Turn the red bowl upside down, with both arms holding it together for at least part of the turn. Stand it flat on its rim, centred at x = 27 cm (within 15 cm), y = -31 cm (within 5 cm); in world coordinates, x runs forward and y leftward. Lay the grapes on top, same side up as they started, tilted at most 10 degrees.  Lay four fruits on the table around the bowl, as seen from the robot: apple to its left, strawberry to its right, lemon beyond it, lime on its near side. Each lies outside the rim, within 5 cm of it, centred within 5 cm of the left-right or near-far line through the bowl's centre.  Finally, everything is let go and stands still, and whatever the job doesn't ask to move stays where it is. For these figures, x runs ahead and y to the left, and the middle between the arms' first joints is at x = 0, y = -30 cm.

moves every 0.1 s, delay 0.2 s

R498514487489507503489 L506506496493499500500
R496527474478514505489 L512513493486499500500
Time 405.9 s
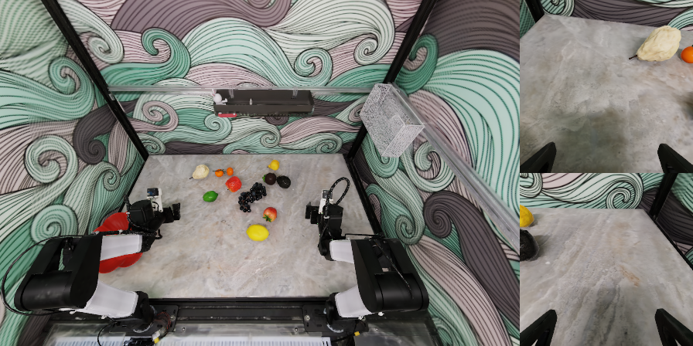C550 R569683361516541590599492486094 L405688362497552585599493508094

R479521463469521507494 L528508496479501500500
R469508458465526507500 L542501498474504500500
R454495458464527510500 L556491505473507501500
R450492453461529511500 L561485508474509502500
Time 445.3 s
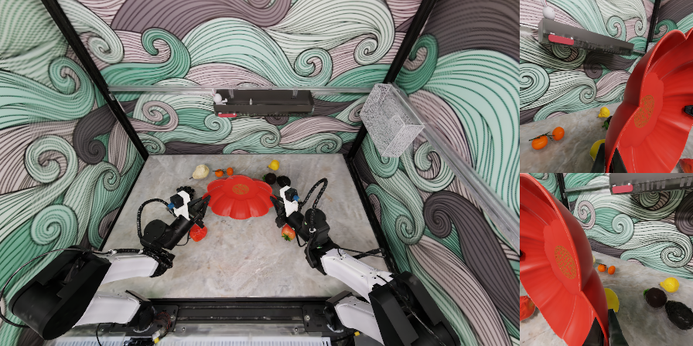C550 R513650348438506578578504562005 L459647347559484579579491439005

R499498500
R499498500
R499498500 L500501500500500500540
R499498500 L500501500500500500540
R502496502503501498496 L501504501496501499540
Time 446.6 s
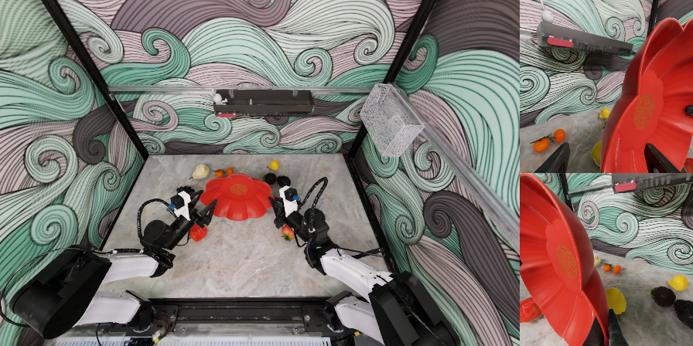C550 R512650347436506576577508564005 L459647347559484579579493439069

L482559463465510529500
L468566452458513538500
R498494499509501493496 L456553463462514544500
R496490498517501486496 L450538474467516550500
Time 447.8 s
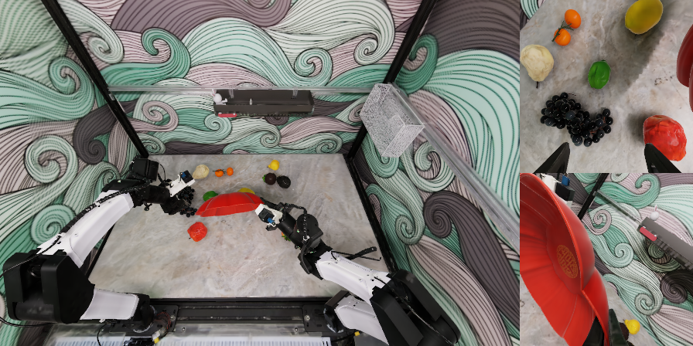C550 R502644341432497573557435550005 L432665356534586538557513419069

R472493485542496460496 L517525527479518510500
R472489485543497463496 L514518519485512506500
R478503487535498473496 L507509507491507503500
R483519490527499483496 L504503503497503501500
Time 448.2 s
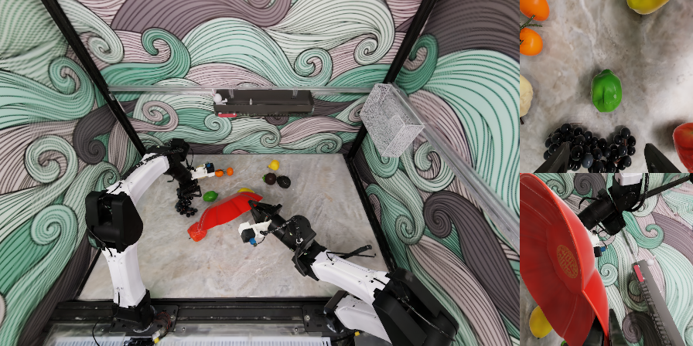C550 R494640337426495567527406522005 L438674373526596513539502408069

R490536495512499490496 L501502497498502501500
R496543495502499495496 L500503496498502501500
R500530495498499498496 L500503495498502501500
R500519495497499499496 L500503495498502501500
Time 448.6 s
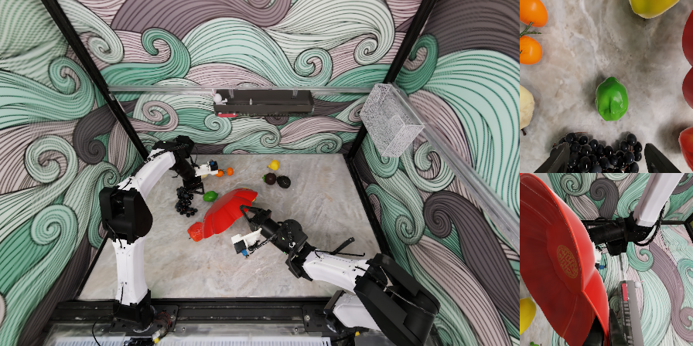C550 R487646334422494562504400495005 L440676377525596509536499407069

R500511495 L501503495498502501500
R500510495 L500503495497502501500
R500510495 L500503496498502501500
R500511495 L500502497
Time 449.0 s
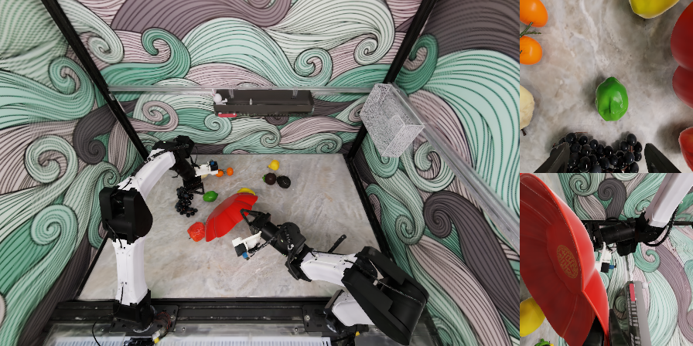C550 R487650334422496562502400496005 L440676377525596509536499407069

R500511495497499499496 L500502498
R500510496 L500502499
R500507498
R500504500
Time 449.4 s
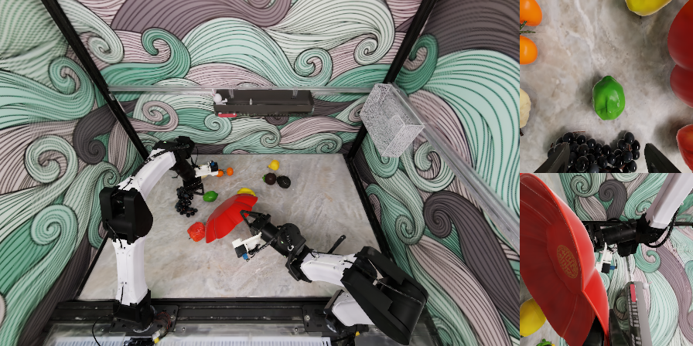C550 R487651333422497562502400497005 L440676376524597507535498406069

hold
hold
hold
hold
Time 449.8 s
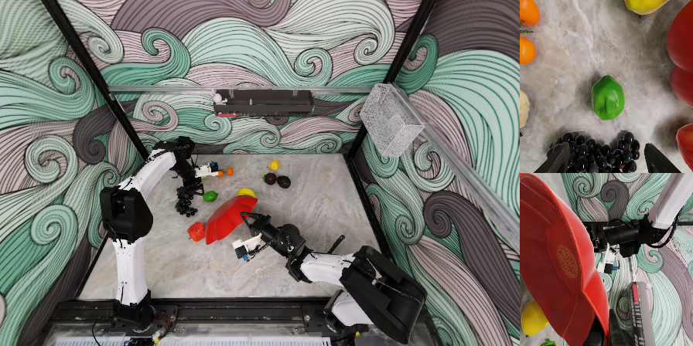C550 R487652333422497562502400498005 L440676376524597507534498406069

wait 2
R505514495495499493540
R509526490489498487540
R515531485486498483540
R518532483485497482540
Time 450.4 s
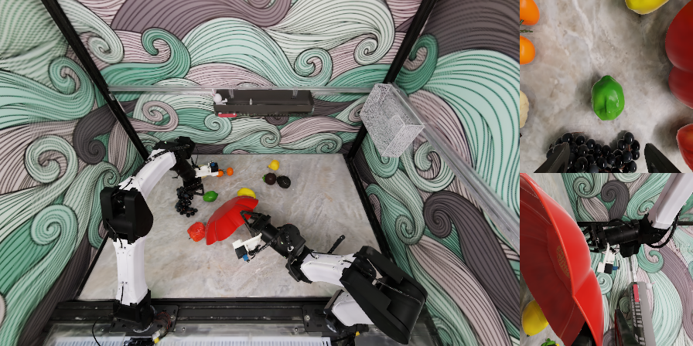C550 R487652333421498562502400499017 L440677376524597507534498406069

R520537482485497480540
R522542483484497479525
R521547483484497478508
R520547483484497478500
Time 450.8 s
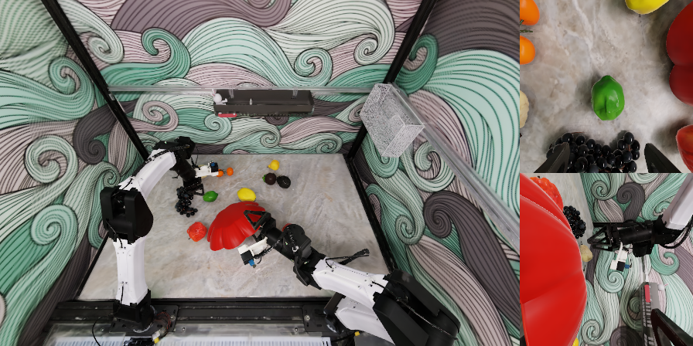C550 R493655328422513561490401509089 L440677376524597507534498406069

R518548485485497479500
R516547487486497480500
R514546490487498482500
R512545492489498484500
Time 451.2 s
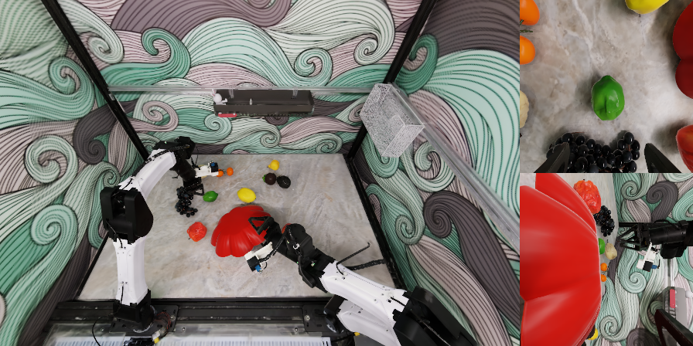C550 R498665325425533558474406520093 L440677376524597507534498406069

R508542495491498486500
R506539498493499489500
R505534497495499492500
R504529498497499496500
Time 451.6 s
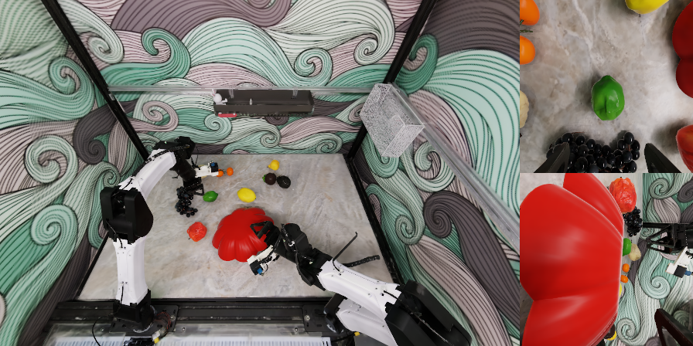C550 R500676324430547553463412529093 L440677376524597507534498406069

R504522497499499497500
R504517497499499498500
R504511497499499498500
R504510497498499497500
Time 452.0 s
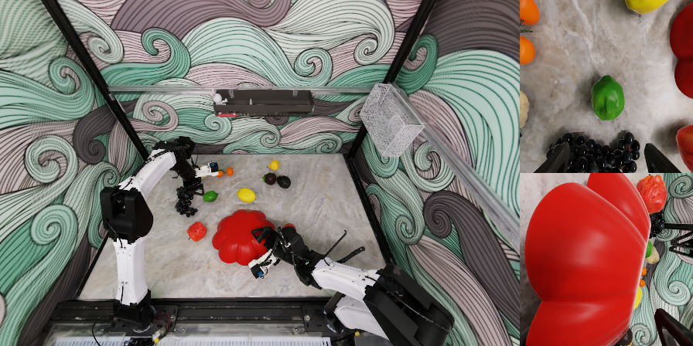C550 R501686323433554551458416533093 L440676376524597507534498406069

R504508497498499497500
R504508497498499497500
R504507497498499497500
R504507497498499497500
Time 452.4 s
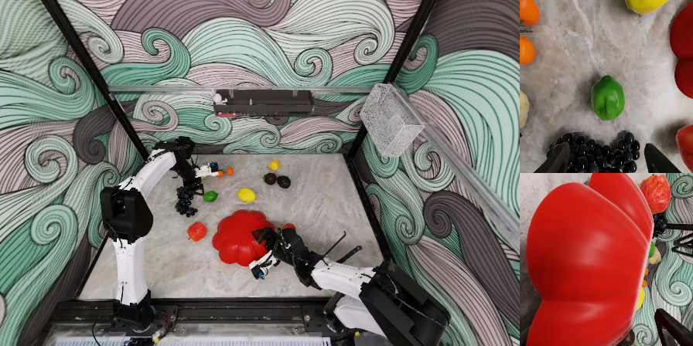C550 R501687323433554551458416534093 L440676376524597507534498406069

R504507497498499497500
R504507497498499497500
R504507497498499497500
R503507496498499497500
R502506496498499498500
R501504497
R500502498
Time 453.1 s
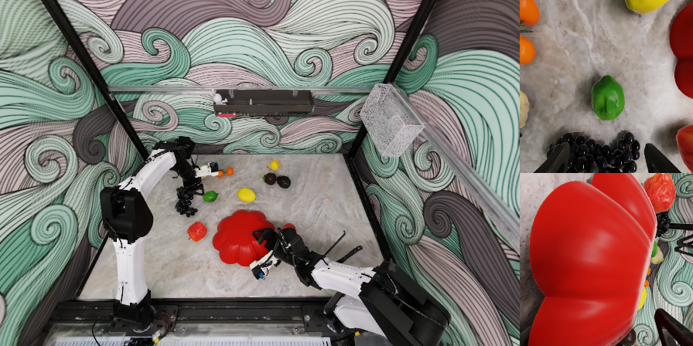C550 R502688323434555550456417534093 L440676376524597507534498406069

hold
hold
hold
hold
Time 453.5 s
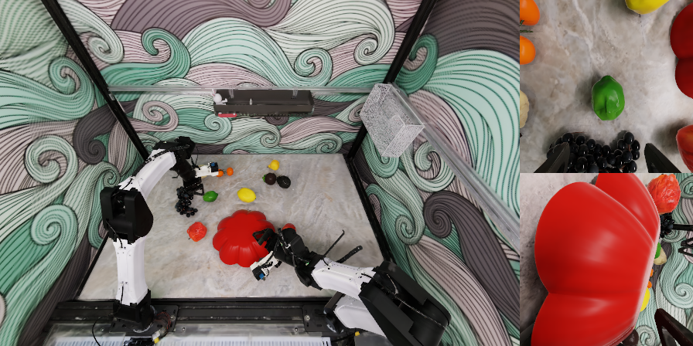C550 R503689322434557549455418535093 L440676376524597507534498406069

R513508493495504495500
R526516486490509490500
R536518480487513487500
R542518477486515485500
R541508476481520486500
R538499473476523488500
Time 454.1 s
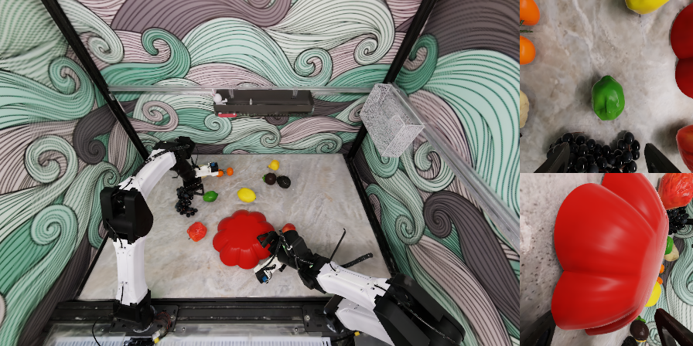C550 R508691319441563549453423542093 L440676376524597507534498406069

R531472481473527493500
R526448491472532497500
R537446505478532499500
R551456513483531499500
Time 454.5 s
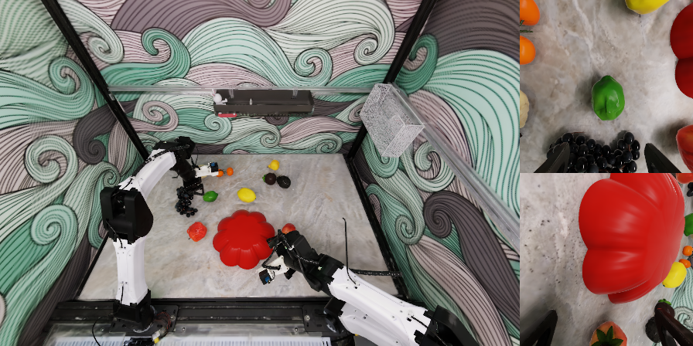C550 R516684314454576546458435564093 L440676376524597507534498406069

R568476516486531496500
R570480516488528495500
R566478518491527496500
R562477521493526497500
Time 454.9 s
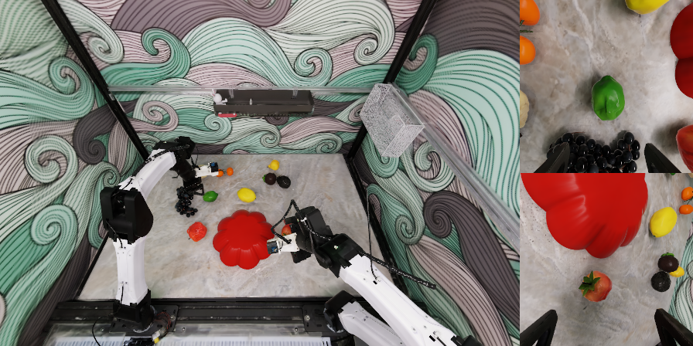C550 R531668322470581550485444582093 L440676376524597507534498406069

R547481517495520498500
R534484513497515499500
R517489507499508499500
R507491505500503499500
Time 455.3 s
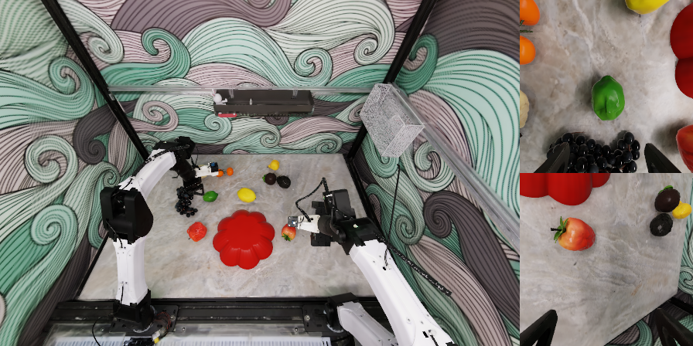C550 R551662331487584552510449585093 L440676376524597507534498406069

R503493502
R503493501
R502493501
R502493501
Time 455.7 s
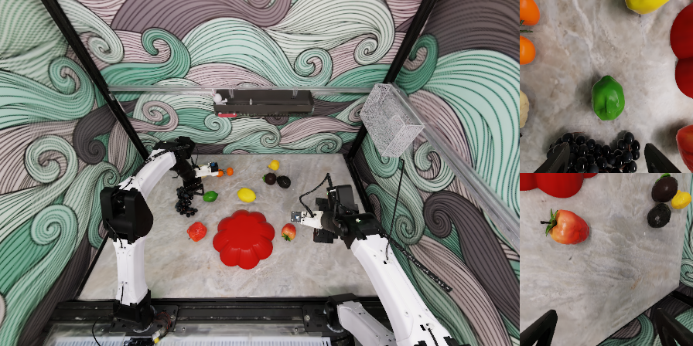C550 R553661332489585552512450586093 L440676376524597507534498406069

R502493501
R502493501
R502495501
R502498500
hold
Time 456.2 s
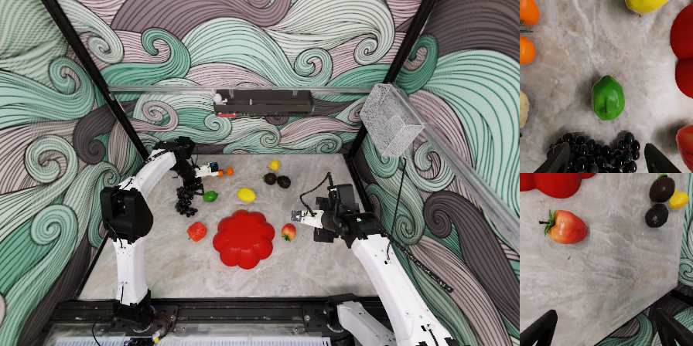C550 R553659332489585552513449585093 L440676376524597507534498406069

hold
hold
hold
hold
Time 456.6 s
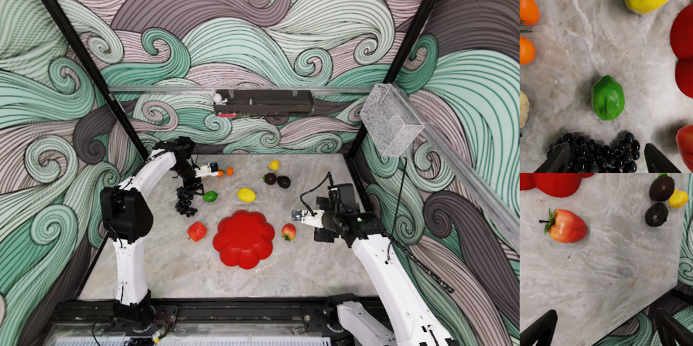C550 R553659332489585552512449585093 L440676376524597507534498406069

hold
L502506507503495499500
L505512513505491499500
L509528513505490499500
L513539512505491499500
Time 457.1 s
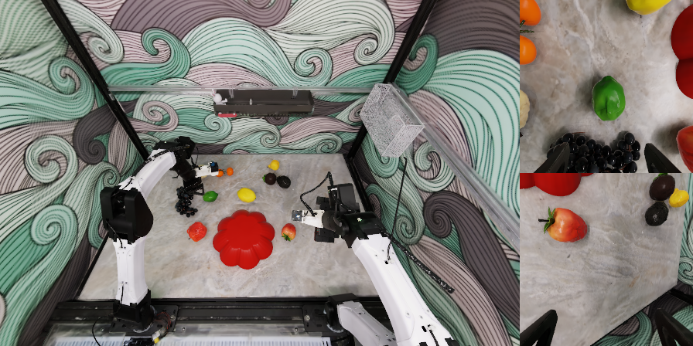C550 R553659332490585552512449585093 L440677376524597508536499407069

L514542508503495499500
L513539507503498499500
L509533505502499500500
L506530501500499500500
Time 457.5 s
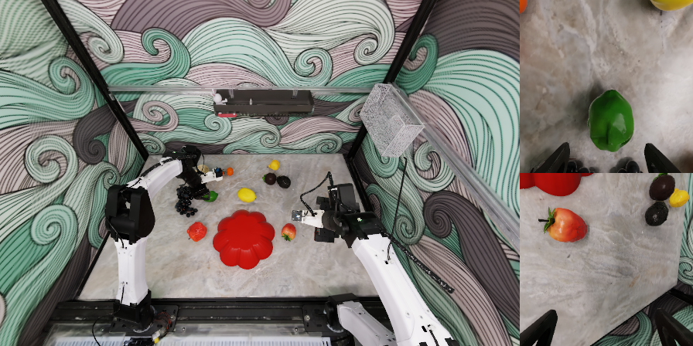C550 R553659332490585552512449585093 L443688377524597510542499409069

L503520497498500501500
L501513495
L500508494
L500506495
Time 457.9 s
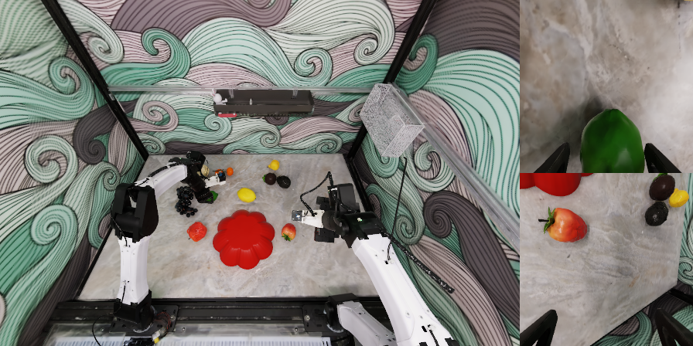C550 R553659332490585552512449585093 L445696378524597510542499409069

L500504496
L500503497
L500503497
L500503497
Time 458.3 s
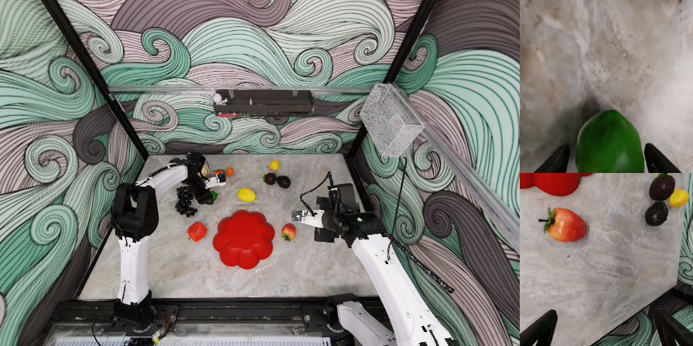C550 R553659332490585552512449585093 L445697377524597509542498409069

L500502497
hold
hold
L500497501
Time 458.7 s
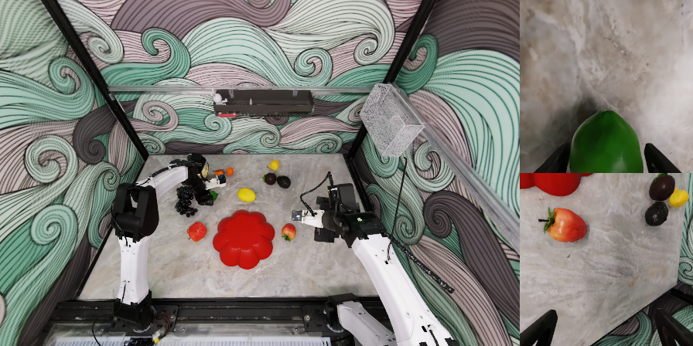C550 R553659332490585552512449585093 L445698376523597508541498409069

L500497501
L500497500
L500497500
L500497500500500500495
L500497500500500500495
L500497500500500500491
L500497501500500500491
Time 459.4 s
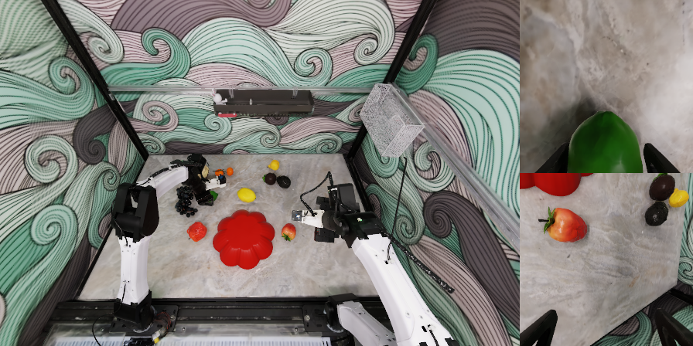C550 R553659332490585552512449585093 L445699376523597508542498409068

L500497500500500500491
L500497501500500500491
L500497501500500500491
L501497502500500500491
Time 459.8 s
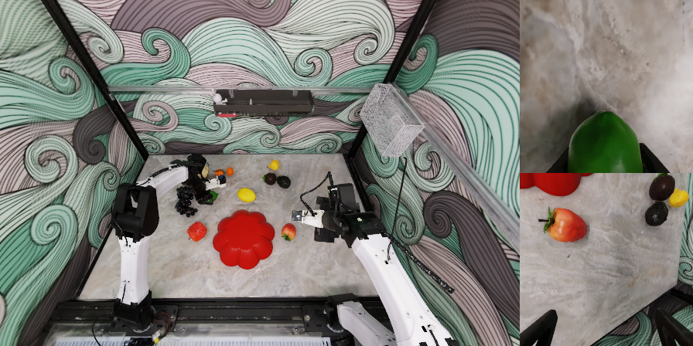C550 R553659332490585552512449585093 L445699376523597508542498409055

L500497502500500500491
L500498501500500500491
L500501500500500500491
L500502499500500500495
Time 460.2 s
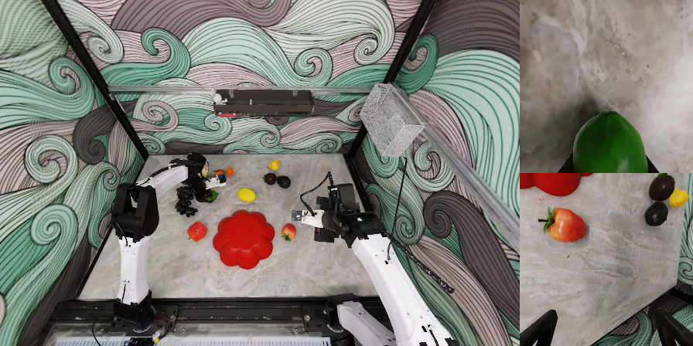C550 R553659332490585552512449585093 L445698377523597509542498409042

L500502499500500500495
L500502499500500500495
L500502499499500500506
L499493493497499501500
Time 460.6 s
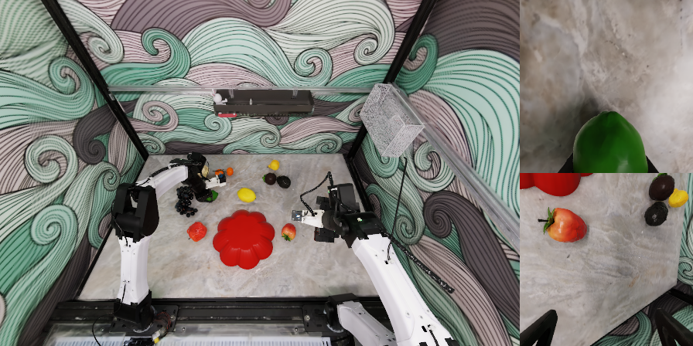C550 R553659332490585552512449585093 L445697377523597509542498409042

L497484488494499501500
L504467480497499501500
L512451476500500500500
L525453462505501499500
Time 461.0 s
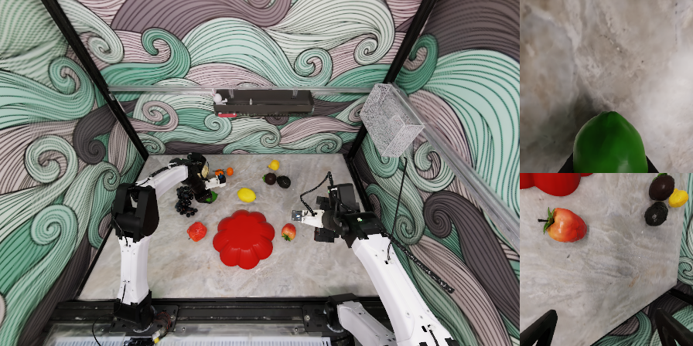C550 R553659332490585552512449585093 L445696375522597506542495410042

L534464449507503498500
L535481434503503499500
L534490434501503499500
L532491436501501499500
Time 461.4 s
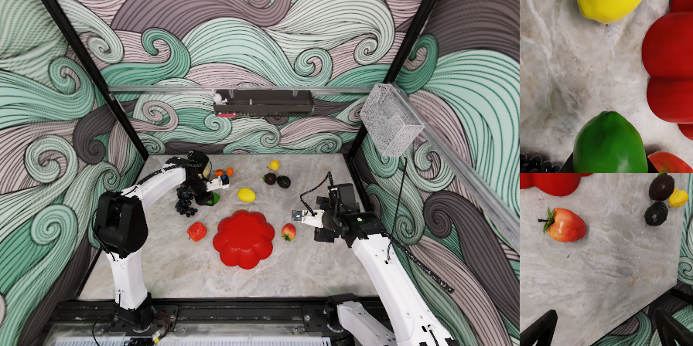C550 R553659332490585552512449585093 L453683360523597507539498408042

L531491434501501500500
L531489433501500500500
L531489433501500500500
L531490434501499500500
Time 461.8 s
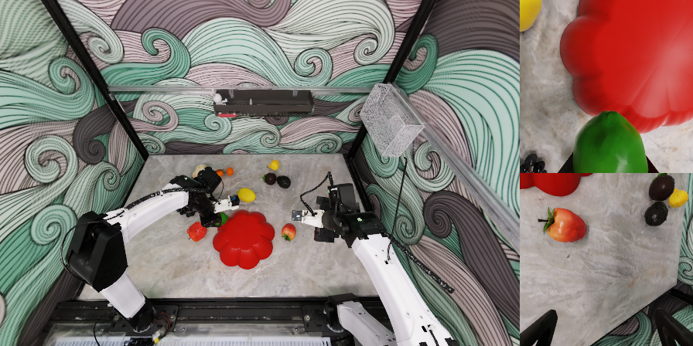C550 R553659332490585552512449585093 L464679336522597505532497405042

L531492435501499500500
L535494437502499498500
L539496439503499496500
L540513446503500494500
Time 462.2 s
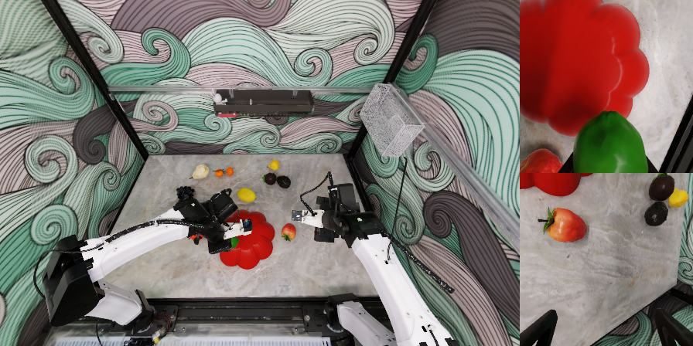C550 R553659332490585552512449585093 L477675311523597504525498403042

L542529454503501491500
L529548474502501493500
L520556491502501494500
L510550503502499497500
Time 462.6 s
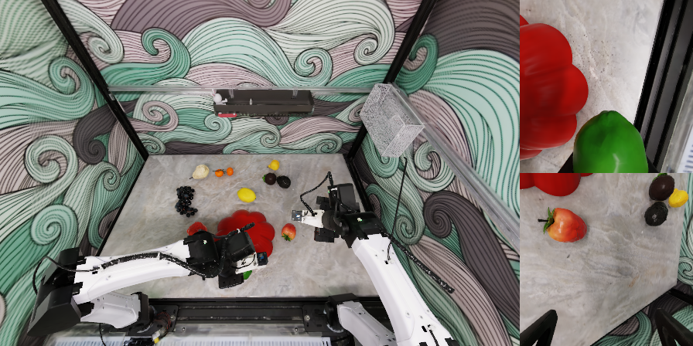C550 R553659332490585552512449585093 L488680290527596503517498401042

L505540504501500499500
L503522504501500500500
L501512503501500501500
L500509502
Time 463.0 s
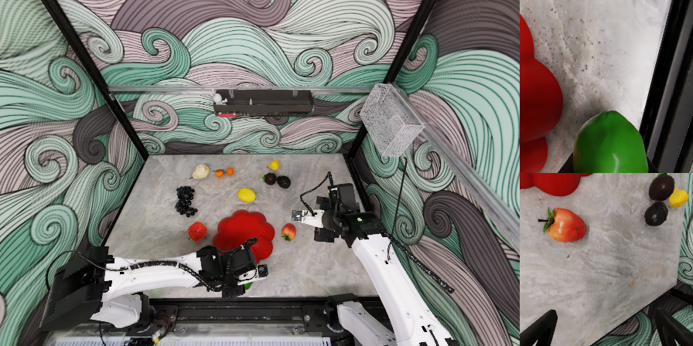C550 R553659332490585552512449585093 L487694287525597502516498401042

L499508502
L499508503
L499508502
L499508502
L499508502
L499507502
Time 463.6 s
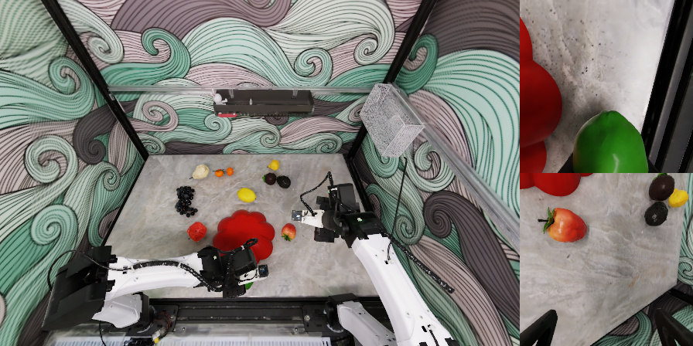C550 R553659332490585552512449585093 L488695287525597503516498401042

L500505502
L501502501
hold
hold
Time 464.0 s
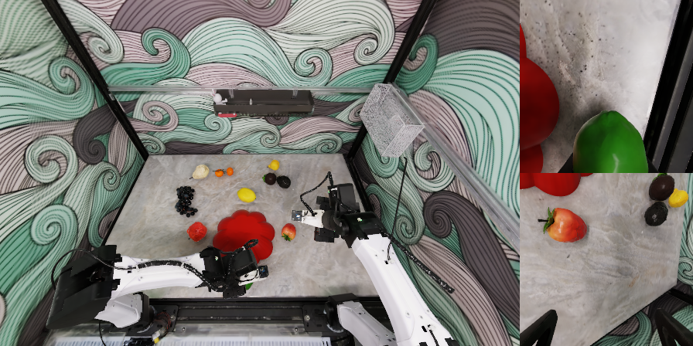C550 R553659332490585552512449585093 L487697288524597503517499401042

hold
hold
hold
L499500500500500500527
L499500500500500500527
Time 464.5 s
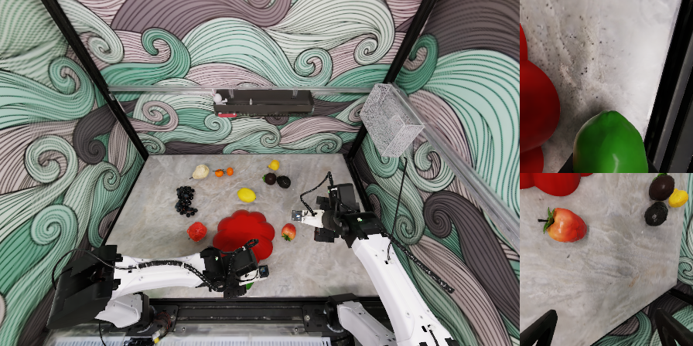C550 R553659332490585552512449585093 L488697288525597503517499401042

L499500500500500500516
hold
hold
hold
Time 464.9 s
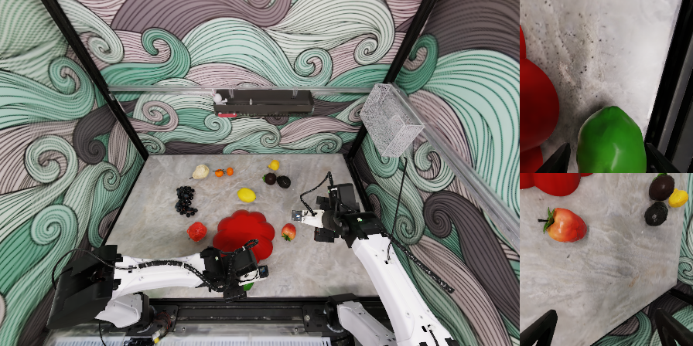C550 R553659332490585552512449585093 L487697288524597503516499401068

L490492497499500503500
L481485494497500507500
L473463493497499508500
L471440495497498506500
L469432514498488502500
L462438530497479500500
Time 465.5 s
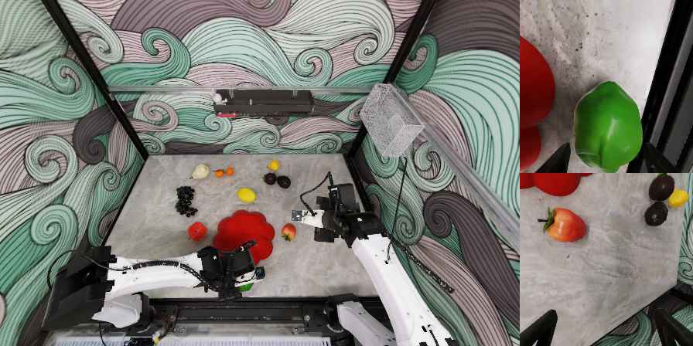C550 R553659332490585552512449585093 L483696286518598501516498401068

L452460544495470502500
L449476548494467503500
L450483550494466502500
L453483551495465501500
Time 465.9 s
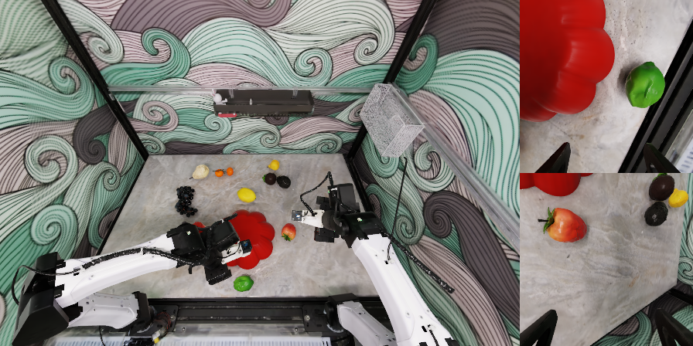C550 R553659332490585552512449585093 L472676299519598506539498408068

L455484553496464500500
L455487555496464500500
L454494555495463501500
L452496555495463501500
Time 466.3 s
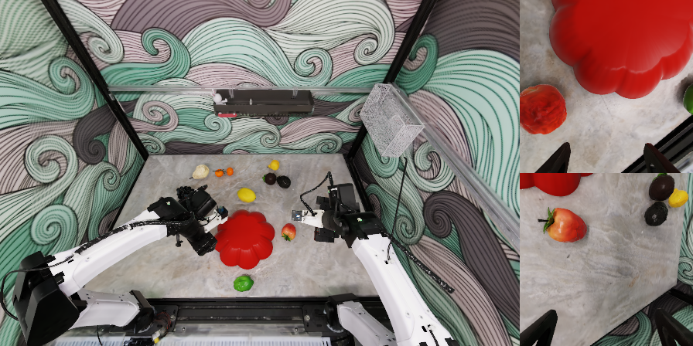C550 R553659332490585552512449585093 L456673318515598510571496430068

L452498554495463502500
L451498554495462502500
L451500553494462503500
L451501552494461503500
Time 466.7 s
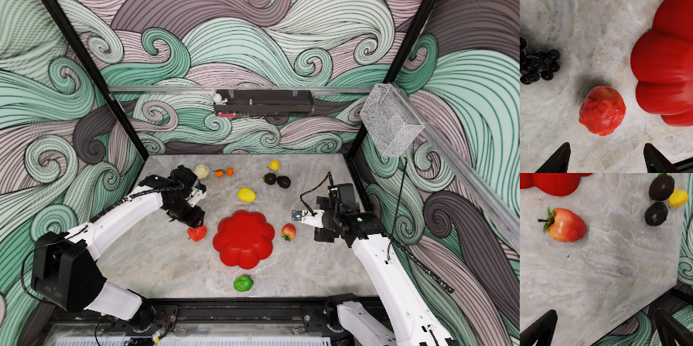C550 R553659332490585552512449585093 L440673337510599510593495463068

L453502548494463503500
L455503544494465503500
L466502534496474502500
L475501525497481501500
